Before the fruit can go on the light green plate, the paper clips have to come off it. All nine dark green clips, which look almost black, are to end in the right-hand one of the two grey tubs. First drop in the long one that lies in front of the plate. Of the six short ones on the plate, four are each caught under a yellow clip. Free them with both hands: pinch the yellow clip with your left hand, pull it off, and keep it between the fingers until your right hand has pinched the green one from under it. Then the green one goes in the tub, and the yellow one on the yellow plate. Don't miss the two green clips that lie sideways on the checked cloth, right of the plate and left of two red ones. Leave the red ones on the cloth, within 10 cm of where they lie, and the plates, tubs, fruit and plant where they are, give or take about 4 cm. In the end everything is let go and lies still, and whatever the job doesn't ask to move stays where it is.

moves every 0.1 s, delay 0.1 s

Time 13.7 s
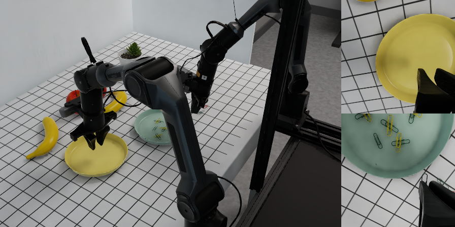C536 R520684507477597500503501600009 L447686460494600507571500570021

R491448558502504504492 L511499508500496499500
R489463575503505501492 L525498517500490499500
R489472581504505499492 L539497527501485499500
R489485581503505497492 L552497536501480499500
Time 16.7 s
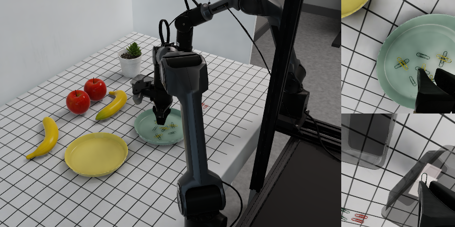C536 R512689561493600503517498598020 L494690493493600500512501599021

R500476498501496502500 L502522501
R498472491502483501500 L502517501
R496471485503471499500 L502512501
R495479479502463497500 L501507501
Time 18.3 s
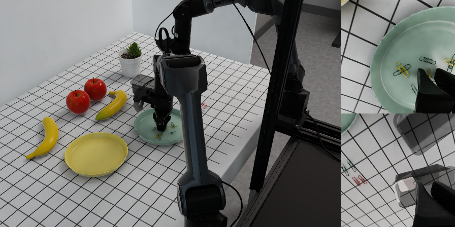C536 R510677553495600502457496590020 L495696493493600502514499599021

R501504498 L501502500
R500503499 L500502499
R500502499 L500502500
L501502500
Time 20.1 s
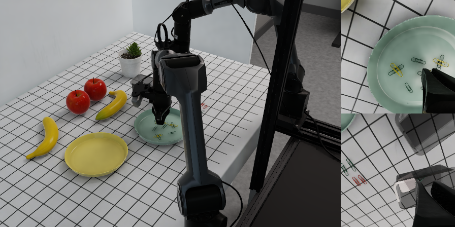C536 R510679552497600501456497590020 L491689494493600507514495599007

R492504462500490500500 L432470455503500503494
R486504446500486501500 L429478453502500503494
R482504431500482502500 L431484453
R480503425500480503500 L433488454502501501494
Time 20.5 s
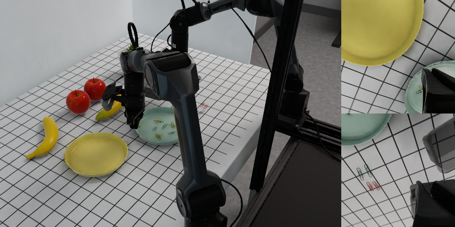C536 R507682535499600499442500582020 L468685478493600506513495599007

R479505423500479504500 L445493457
R479507422500479503500 L456497460501502500494
R480510427500481502500 L473499471
R479511431500482502500 L484498481500501501494
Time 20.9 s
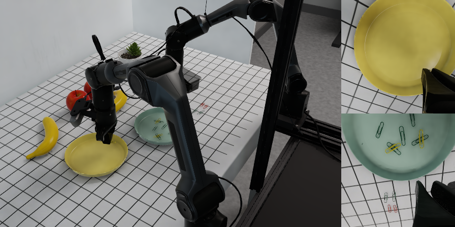C536 R502685508499600498423500564020 L452688464495600505513496599007

R483510450500487502500 L492495491
R487509467500491502500 L495492496
R491504486500497502500 L496490498
R492500496 L496489499
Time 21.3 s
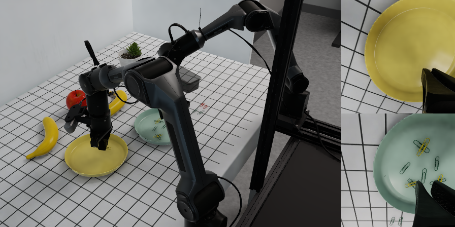C536 R499689494500600497415501553020 L452689462496600504513496599007

R492497500 L496489499
R492496501 L495489499
R493497501 L496490499
R495498501 L497491500
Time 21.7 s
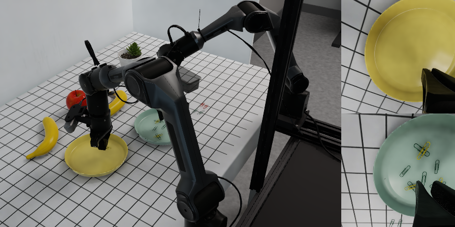C536 R498689493499600497415500553020 L451689462496600505513496599007

R497499501 L498493500
R498499501 L499496500
L499498500
hold
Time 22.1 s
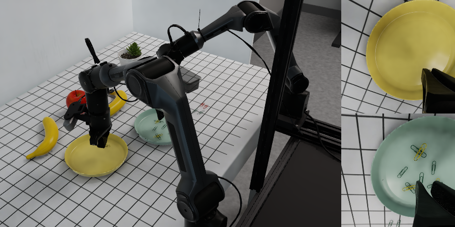C536 R497688493497600497415499553020 L451687462495600506513495599007

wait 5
R497508502500498500500
R495517503500496500500
R495521502500496500500
R497522501500497500500
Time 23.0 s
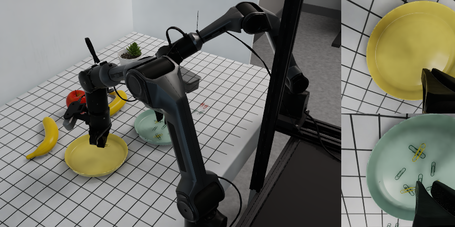C536 R495692494497600497415499552020 L451687462494600506514495599007

R500516500
R502512500
R503508500
R503505501
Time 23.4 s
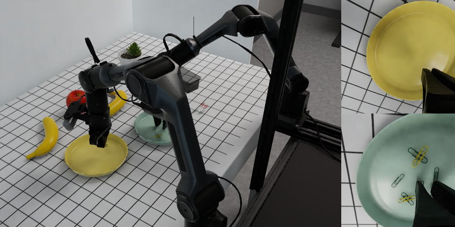C536 R494696494496600497414498552020 L451687462494600506514495599007

R504503501
R504504501
R504504501
R504503500
R503503501
R503503501
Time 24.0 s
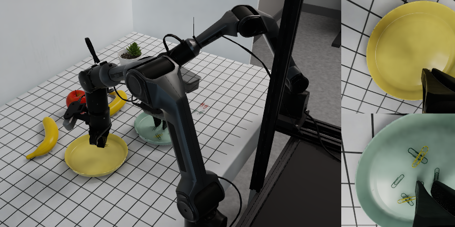C536 R494696494496600497414498551020 L451687462494600506514495599007

R503503501
R503503500
R503503500
R503503501
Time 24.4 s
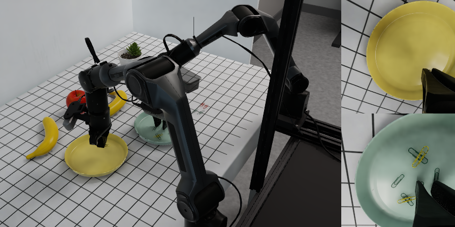C536 R494696494496600497414498550020 L451687462494600506514495599007

R503502500
R503502500
R503502501
R502502500
R502502500
R502502500
R502502500
R501502500
hold
R501502500
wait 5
R501501500500500499480
R501501500500500499480
R500501501500500500493
R499501500500500500494
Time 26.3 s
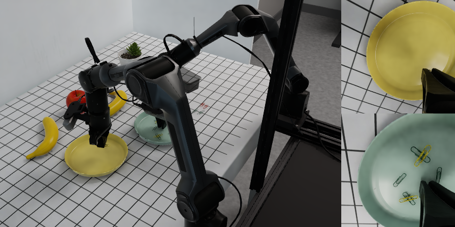C536 R495696494497600497414499550007 L451687462494600506514495599007

R499501500500500500494
R499501500500500500494
R492490499500500502494
R484479497499500504494
R487466507499499506494
R491452516499499509494
R498445538500497510494
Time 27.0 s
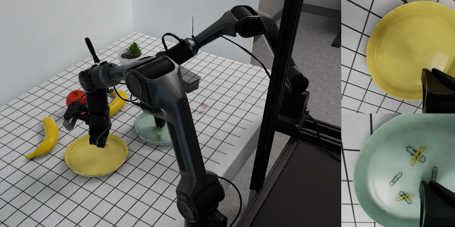C536 R494693497496600497413498550007 L451687462494600506514495599007

R502443555501496510494
R506450568502495509494
R508457573503494508494
R510463575504494506494
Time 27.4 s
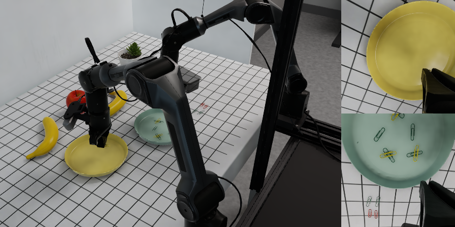C536 R497682519491600500411492546007 L451687462494600506514495599007

R510466574504493506494
R510470572504494505494
R509474569504494504494
R508479563503494503494 L500501500
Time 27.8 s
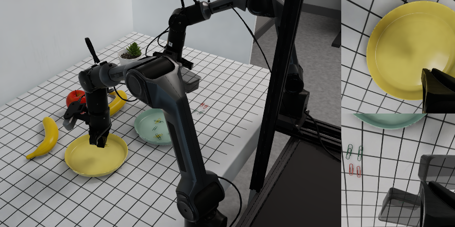C536 R503678545492600503409491540007 L451687462494600506514495599007

R506483558503494503494 L500503499
R506496547502495501494 L500507499
R507506537501496499494 L501510499
R504514520499497498494 L501515498
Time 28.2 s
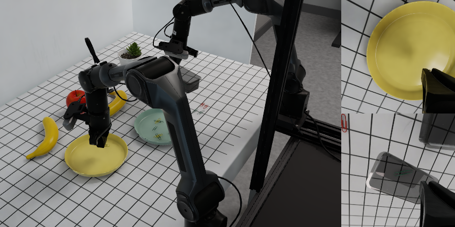C536 R509681563495600503407494535007 L451687462494600506513495599007

R500518507499498499494 L501519498
R495514500499499500494 L501520498
R493510499 L502520498
R491502500500500503494 L502517498
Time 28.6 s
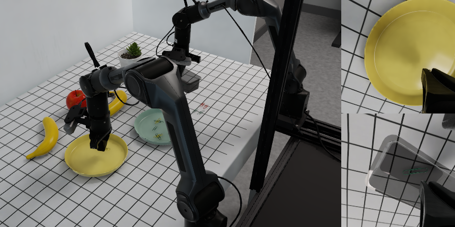C536 R512690564502600500406502534007 L451691462494600506513495599007

R489497500501500503494 L502514498
R489492500501500504494 L501510498
R488488500502500505494 L501508498
R487485501502500505494 L502508498
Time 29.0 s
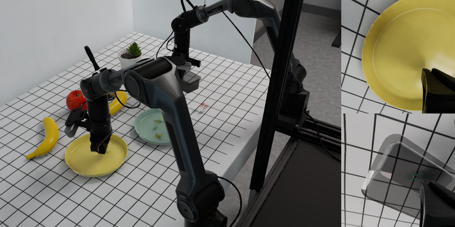C536 R513693564504600499406504534007 L451693462494600506513495599007

R487485501502500505494 L502508498
R488485501502500505494 L502508498
R487485501502500506494 L501506499
R489486500502500505494 L501503500
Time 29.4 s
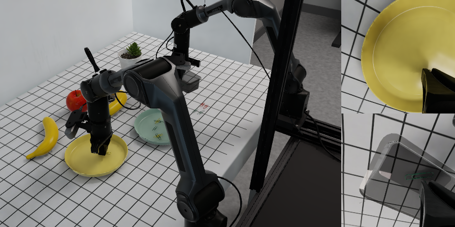C536 R512693564503600499406503534007 L451694461494600506514495599007

R492488500501500504494
R494491500501500503494
R497495500
R499498500
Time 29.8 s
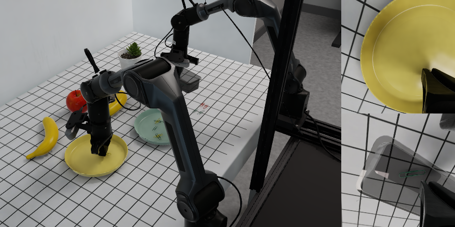C536 R510690564500600500406500534007 L451695461494600506514495599007

hold
hold
hold
hold
R500496500500500501515 L499496499501500500514
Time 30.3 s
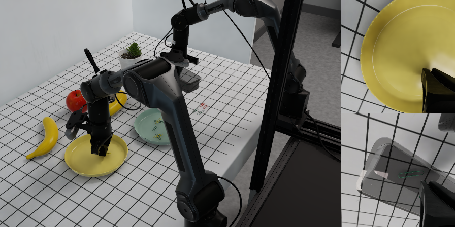C536 R510690564500600500406500534007 L451695461494600506514495599007

R500492500501500501515 L499492499501500500514
R501481500501500503510 L495483498501499500510
R502472500502500504500 L491474496501497500500
R498470483501501504500 L489474496501497500500
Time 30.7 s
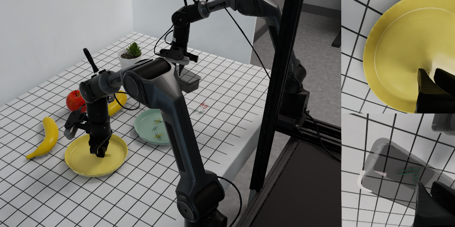C536 R508684565495600503406494534020 L450692460494600506513495599019

R495473467499502504500 L490478497501497499500
R491485444496503502500 L494485499
R488496429495503500500 L498490501
R486505421494504498500 L501493502
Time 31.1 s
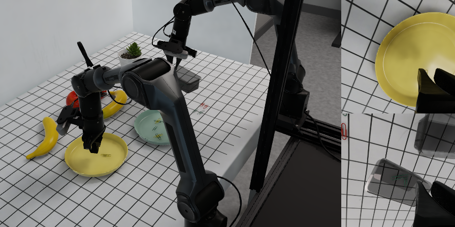C536 R503676551488599503407488535020 L446688459494600506510495599019

R485509419494505497500 L501494502
R485513420495505497500 L501494502
R484516422495505496500 L501495502
R483520424496505495500 L500496502
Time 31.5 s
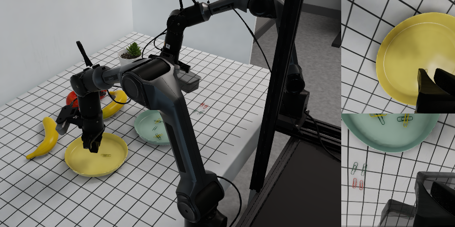C536 R496677523488599497408490538020 L447687459495600506510495599019

R483523426497505494500 L500497501
R486525436498505494500
R489526446499504494500
R495524466500503494500
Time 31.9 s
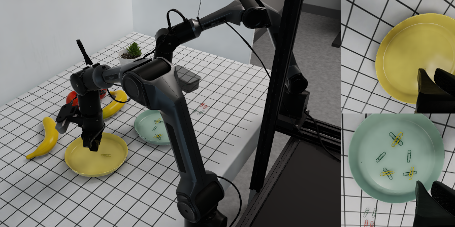C536 R489683498491599493409494542020 L447686459495600506510494599019

R499522483501503494500
R502516496502502495500
R503512502502501496500
R503508504502501497500
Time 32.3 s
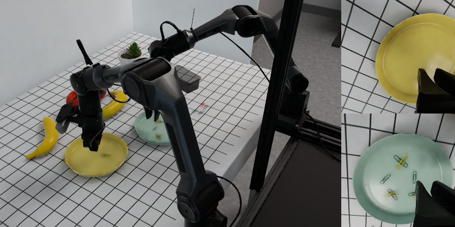C536 R488687493493600493410497544020 L447686459495600506510494599019

R503507504502500497500
R504507504502500497500
R504508505502500497500
R503507504
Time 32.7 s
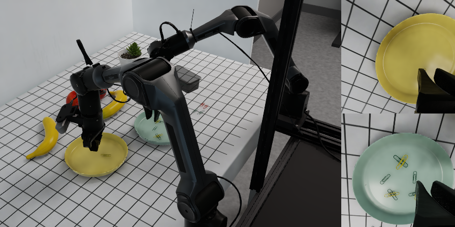C536 R488688493494600493410498544020 L447686459495600506510494599019

R502504503
R502502501
hold
hold
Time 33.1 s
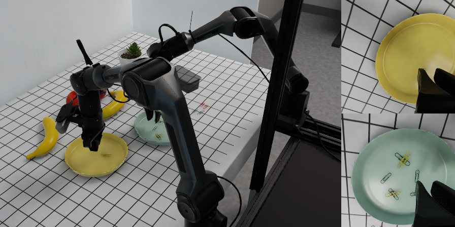C536 R488689494496600494410499544020 L447686459495600506510494599019

hold
R500508498500499500500
R500516496500497500500
R500520497
R500522497
R499516497
R498511498
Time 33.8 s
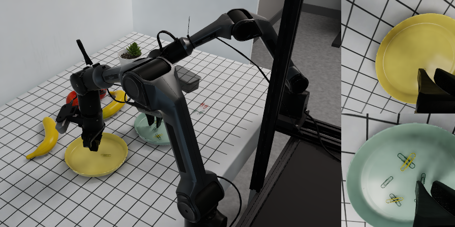C536 R489695494498600495410500543020 L447686459495600506510494599019

R498506498
R498503499
R498503499
R498503499
R499503499
R499503499
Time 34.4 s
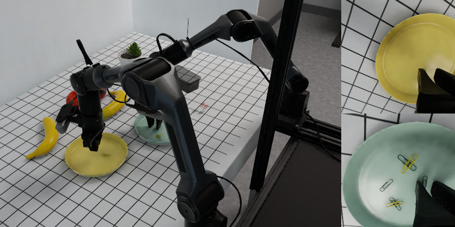C536 R489696493497600495410500543020 L447686459495600506510494599019

R499503499
R499502499
R500502499
R500502499
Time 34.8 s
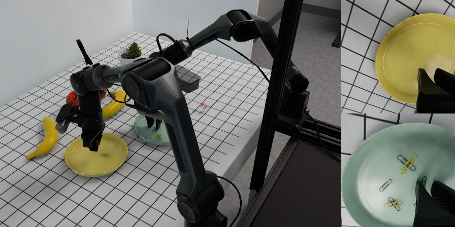C536 R489696493497600494409499542020 L447686459495600506510494599019

R500502499
R500502499
R500502499
hold
R500502499
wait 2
R500502499500500500480
R500502499500500500480
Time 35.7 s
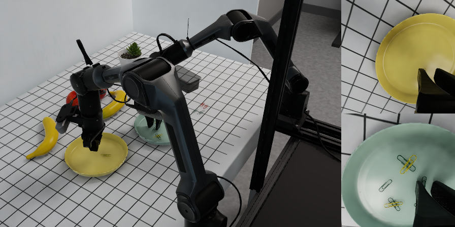C536 R489696493496600494409499542007 L447686459495600506510494599019

R501502501500500499493
R502502501500500499495
R502502501500500499495
R502502501500500499495
R495490500500500501495
R487479499500500502495
R493467512500500504495
